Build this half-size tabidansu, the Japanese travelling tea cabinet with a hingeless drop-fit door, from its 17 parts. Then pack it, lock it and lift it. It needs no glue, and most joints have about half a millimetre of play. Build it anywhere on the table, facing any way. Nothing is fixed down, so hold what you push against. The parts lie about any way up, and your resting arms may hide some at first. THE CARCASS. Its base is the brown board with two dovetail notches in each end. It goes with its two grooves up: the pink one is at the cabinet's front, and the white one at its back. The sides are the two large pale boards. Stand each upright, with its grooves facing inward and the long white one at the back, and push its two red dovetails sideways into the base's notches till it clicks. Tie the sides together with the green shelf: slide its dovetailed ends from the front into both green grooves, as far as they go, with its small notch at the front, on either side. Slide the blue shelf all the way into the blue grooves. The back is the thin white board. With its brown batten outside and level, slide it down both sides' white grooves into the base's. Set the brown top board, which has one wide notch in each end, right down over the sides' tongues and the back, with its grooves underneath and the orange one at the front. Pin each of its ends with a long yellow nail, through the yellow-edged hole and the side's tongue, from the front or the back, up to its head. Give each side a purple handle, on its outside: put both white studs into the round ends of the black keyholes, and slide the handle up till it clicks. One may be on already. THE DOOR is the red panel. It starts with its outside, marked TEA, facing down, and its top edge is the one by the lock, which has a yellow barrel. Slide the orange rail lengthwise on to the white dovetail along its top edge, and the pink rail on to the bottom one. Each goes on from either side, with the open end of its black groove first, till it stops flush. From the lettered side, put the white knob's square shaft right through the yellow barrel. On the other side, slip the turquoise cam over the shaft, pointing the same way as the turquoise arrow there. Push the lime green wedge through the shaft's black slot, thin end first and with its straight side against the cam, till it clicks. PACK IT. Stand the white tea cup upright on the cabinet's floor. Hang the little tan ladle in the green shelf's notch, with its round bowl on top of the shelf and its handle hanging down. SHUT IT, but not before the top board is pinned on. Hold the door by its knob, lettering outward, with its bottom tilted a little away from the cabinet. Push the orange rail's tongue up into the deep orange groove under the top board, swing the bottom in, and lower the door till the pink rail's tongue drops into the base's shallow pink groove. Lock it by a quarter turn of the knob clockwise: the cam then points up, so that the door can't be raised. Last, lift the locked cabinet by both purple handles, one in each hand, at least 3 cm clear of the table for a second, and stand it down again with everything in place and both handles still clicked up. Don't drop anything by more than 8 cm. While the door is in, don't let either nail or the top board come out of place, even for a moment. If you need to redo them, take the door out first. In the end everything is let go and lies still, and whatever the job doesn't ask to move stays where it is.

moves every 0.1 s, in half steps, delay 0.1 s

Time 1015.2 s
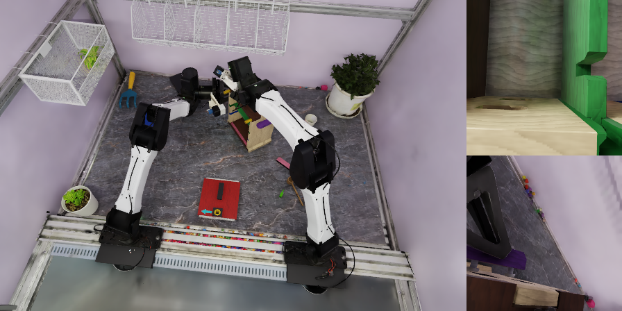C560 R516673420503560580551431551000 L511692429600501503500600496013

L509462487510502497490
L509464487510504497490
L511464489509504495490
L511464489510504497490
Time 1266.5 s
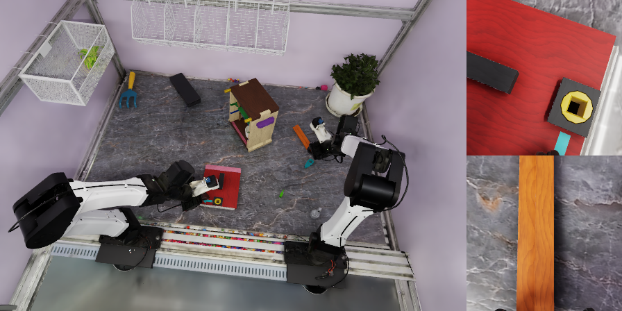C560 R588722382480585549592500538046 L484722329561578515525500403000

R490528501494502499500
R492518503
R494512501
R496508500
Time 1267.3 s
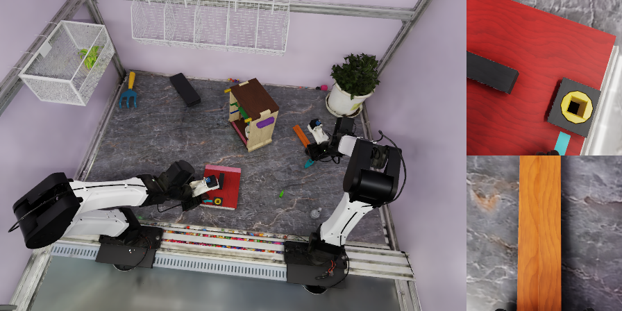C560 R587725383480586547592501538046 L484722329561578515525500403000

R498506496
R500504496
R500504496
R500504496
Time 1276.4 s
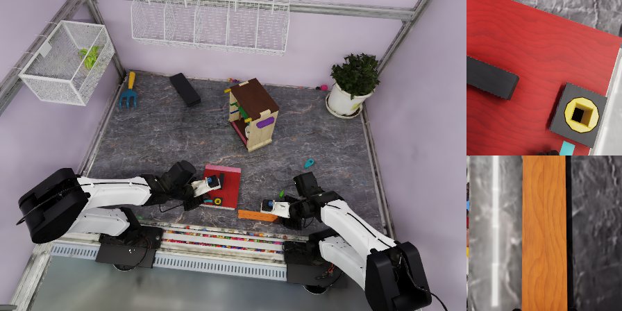C560 R543725311450586505512501599026 L485723329561578515525500403000

L495510494
L496506496
L496506496
L494506497
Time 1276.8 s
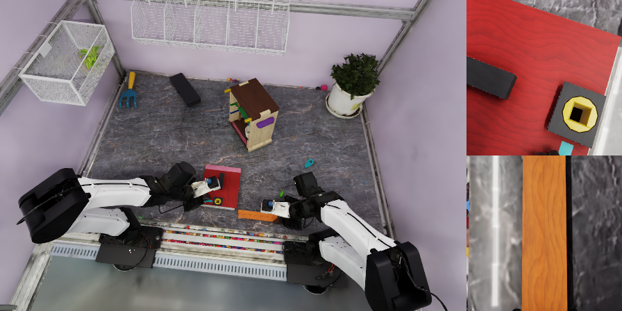C560 R543725311450586505512501599026 L485724329562577516524500403000

L494506497
L494506497
L494506497
L494506497
L494506499
L494506497
L494506497
L494506499
L494506499
L494506497
L496506496
L496506496
L496506496
L496506496
L496506496
R498502502 L496504496
R494504505500502498490 L496506496
R494502505 L496506496
R494502505 L496506496
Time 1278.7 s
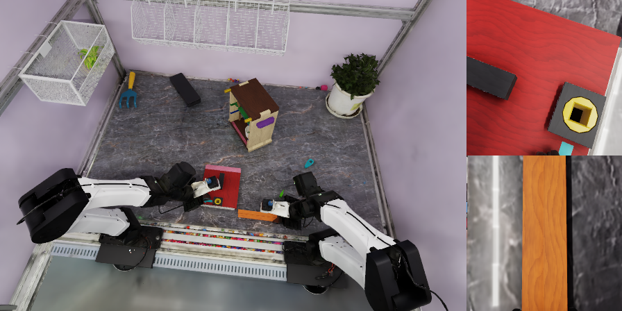C560 R543726311450586505512501599026 L485724329562577516525500403000

R496500504 L496506496
R496502504 L496504496
R496502502 L496504496
R498502504 L496504496
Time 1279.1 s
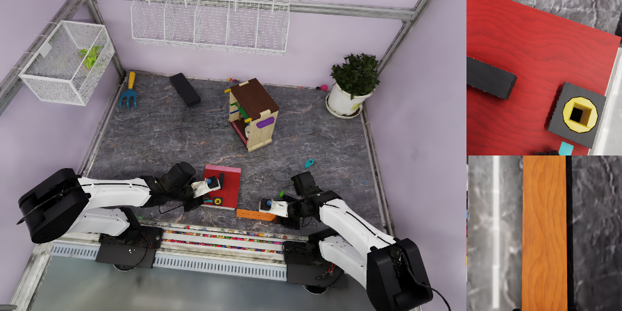C560 R541725312449586505512501599026 L485724329562577516525500403000

R500502504 L496504498
R502504504 L498504498
R502504504 L498504498
R504504504 L496504498
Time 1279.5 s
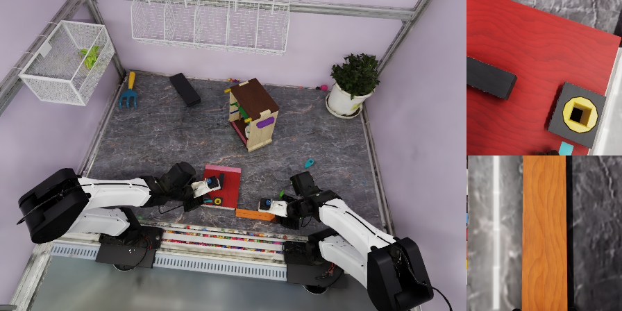C560 R541725312449586505513501599026 L485724329562577516525500403000

R504504502 L496504496
L496506496
L496504498
L496504498
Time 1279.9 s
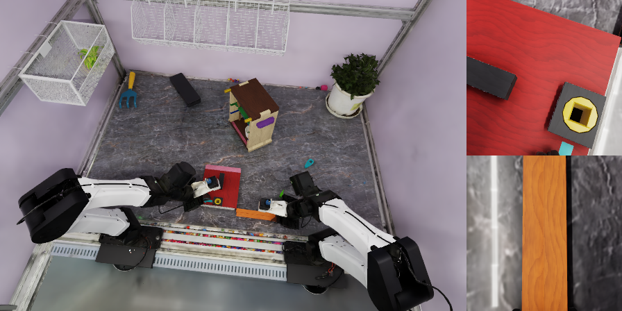C560 R541726312451587506513501599026 L485724329562577516525500403000

L496504496
L496504498
R498502498500500502508 L496504498
R496502498 L496504498
R496502498 L496504498
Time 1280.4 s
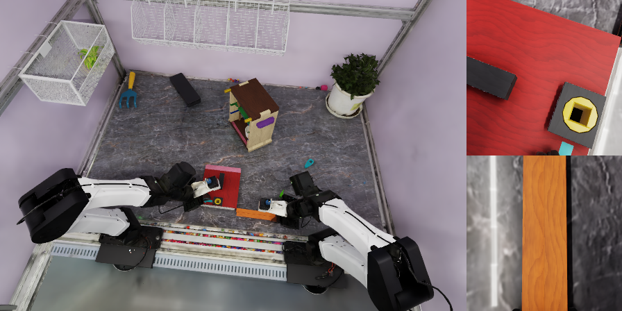C560 R541726312451587506513500599026 L485724329562577516525500403000

R496502498 L496504498
R494502501 L496504498
R494502503 L496504498
R492502505 L496504498
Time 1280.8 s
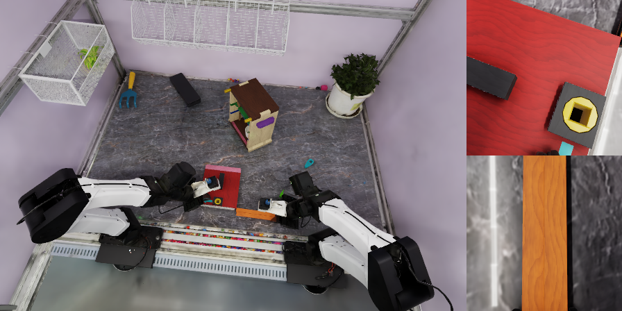C560 R541726312451587506514500599026 L485724329562577516525500403000

R492500505 L496504498
R500500500500500500500 L496504498
R500500500 L496504498
L496504498
L496504498
R502500500 L496504498
R506500499500496500500 L496504498
R504500496 L496504498
R501500492 L496504498
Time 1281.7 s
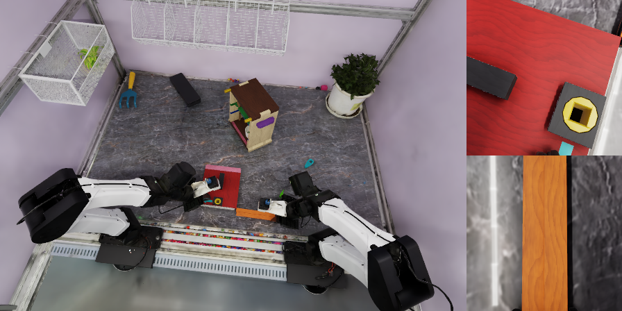C560 R541726312451587506513500599026 L485724329562577516525500403000

R497500492 L496504498
R495500494 L496504498
R493500495 L496504498
R494500497 L496504498
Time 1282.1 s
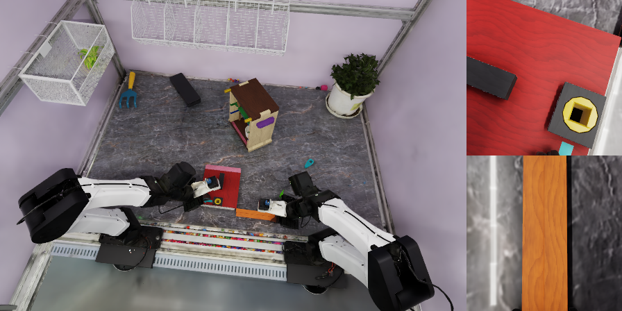C560 R541726312451587506512500599026 L485724329562577516525500403000

R496500498 L496504498
L496504498
L496504498
L496504498
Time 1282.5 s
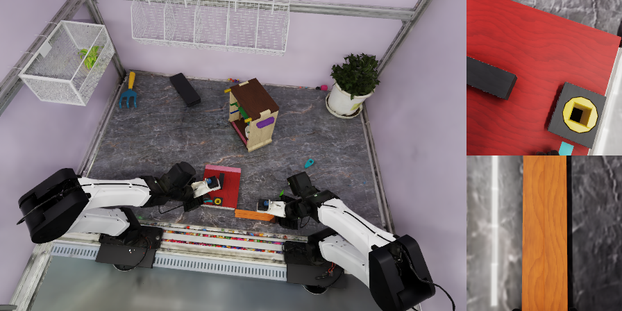C560 R540726312451587505512500599026 L485724329562577516525500403000

L496504498
L496504498
L496504498
L496504498
L496504498
L496504498
R500500502 L496504498
R500502502 L496504498
R501500506 L496504498
R501500506 L496504498
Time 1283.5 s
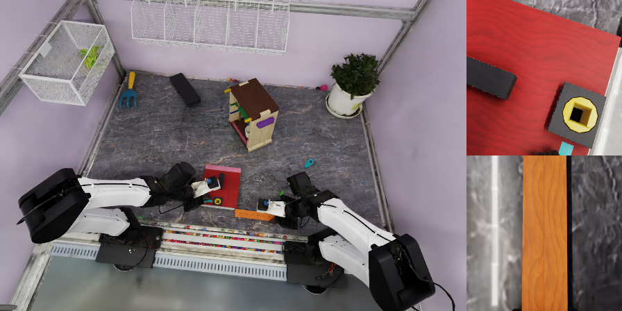C560 R540726312451587505512501599026 L485724329562577516525500403000

R501500506 L496504498
R501500506 L496504498
R500500504 L496504498
R500500504 L496504498
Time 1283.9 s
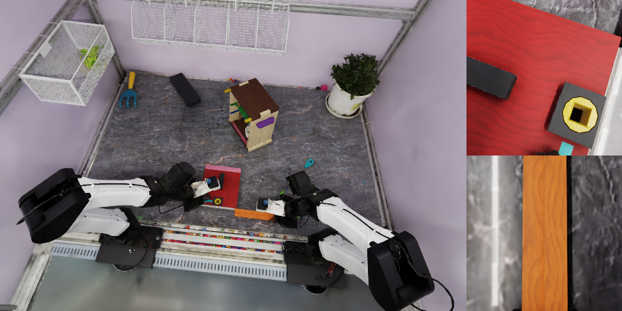C560 R540726312451587505512501599026 L485724329562577516525500403000

L496504498
R500500504 L496504498
R498500502 L496504498
R496500500 L496504498
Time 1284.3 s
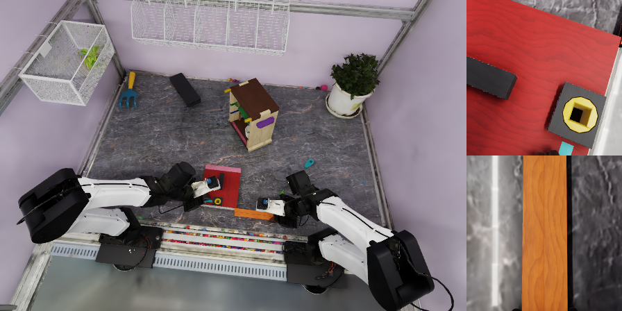C560 R540726313451587505512501599026 L485724329562577516525500403000

R496500502 L496504498
R496500502 L496504498
R494500501 L496504498
R492500499 L496504498
R492500501 L496504498
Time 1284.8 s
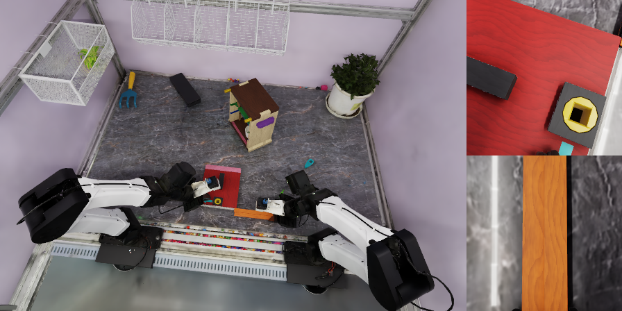C560 R539726313451587505511501599026 L485724329562577516525500403000

R492500501 L496504498
R490500501 L496504498
R490500499 L496504498
R488500499 L496504498
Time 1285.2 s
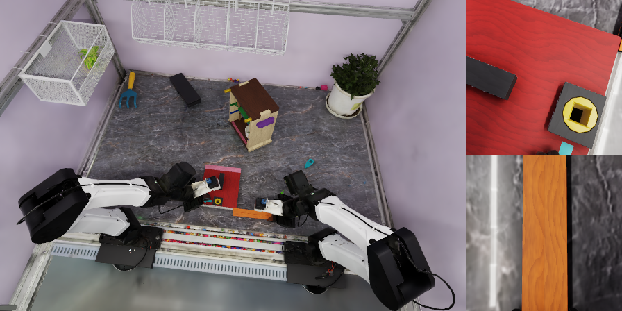C560 R538726313451587505511500599026 L485724329562577516525500403000

R488500499 L496504498
R486500500 L496504498
R482500500 L496504498
R500500500 L496504498
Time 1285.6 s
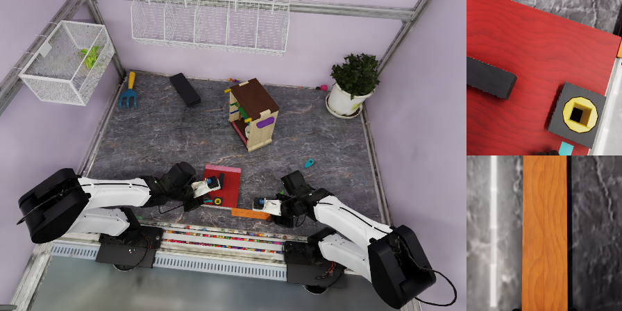C560 R537726313452587505512500599026 L485724329562577516525500403000

R500500500500500500500 L496504498
L496504498
L496504498
L496504498
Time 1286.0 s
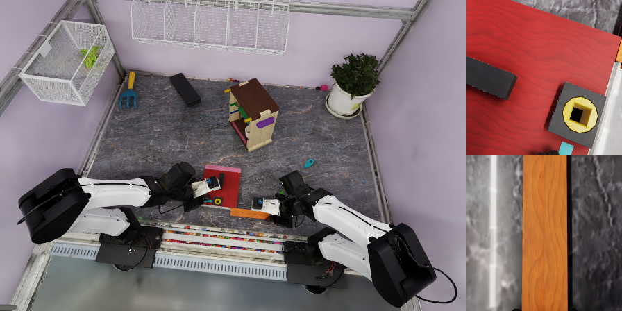C560 R536726313452587505511500599026 L485724329562577516525500403000

R496500496 L496504498
R489498495498502500500 L496504498
R489498495 L496504498
R486498498 L498504498
R482498498 L498504498
R484498498 L498504498
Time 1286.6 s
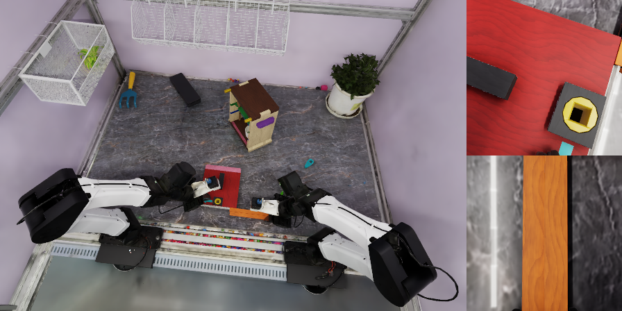C560 R535726313452588506512500599026 L485724329562577516525500403000

R480498500 L498504498
R480498500 L498504498
R480498500 L498504498
R480498500 L498504498
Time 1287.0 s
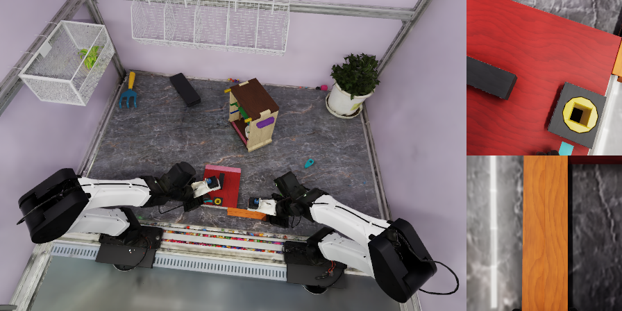C560 R533726313453588506512500599026 L485724329562577516525500403000

R478498500 L498504498
R480498500 L498504498
R480498500 L496504498
R478498500 L498504498
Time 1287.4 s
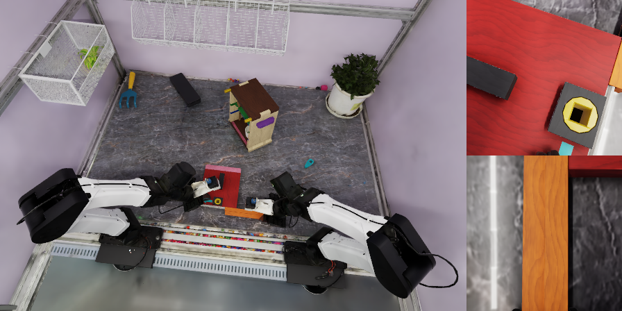C560 R531726313453588506512500599026 L485724329562577516525500403000

R480498500 L498504498
R478498502 L498504498
R478498500 L498504498
R480498502 L498504498
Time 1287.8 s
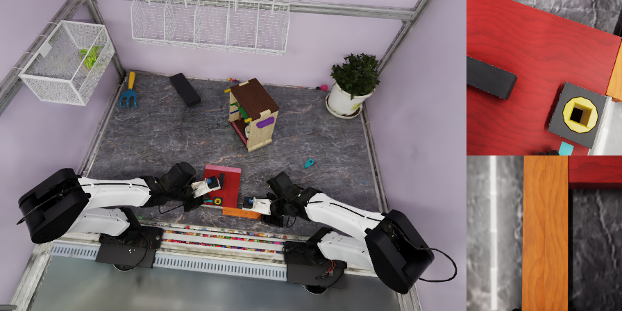C560 R529726314453588506512500599026 L485724329562577516525500403000

R480498500 L498504498
R478498500 L498504498
R480498500 L498504498
R478498502 L496504498
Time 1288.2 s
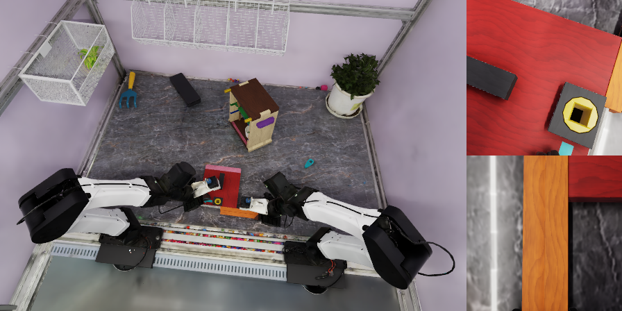C560 R527726314453588506512500599026 L485724329562577516525500403000

R478498502 L496504498
R478498502 L498504498
R478498500 L498504498
R476498503 L498504498
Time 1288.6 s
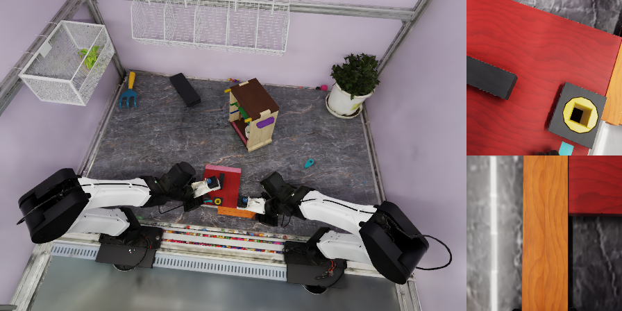C560 R525726314453588505512500599026 L485724329562577516525500403000

R480500500 L498504498
R484500502 L498504498
R500500500500500500500 L498504498
R500500500 L496504498
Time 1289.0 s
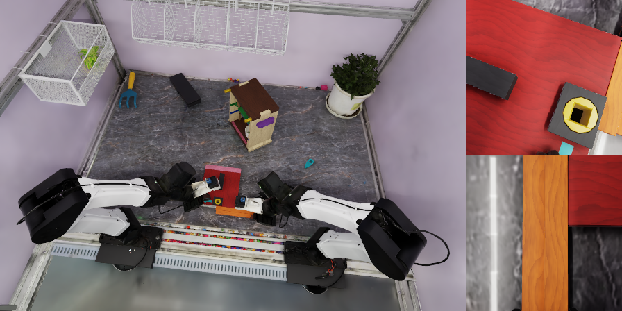C560 R523726315453588505512500599026 L485724329562577516525500403000

L498504498
L498504498
R500500500500500500529 L498504498
R500500500500500500529 L498504498
R500500500500500500517 L498504498
